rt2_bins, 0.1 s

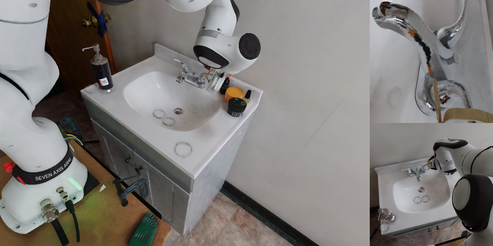R 636 -128 82, 50 50 -71, 80 6 60, 56. Camera -39 -440 534, 58 38 -72, 59 -80 6

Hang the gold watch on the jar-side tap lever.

0 128 128 126 128 128 128 104
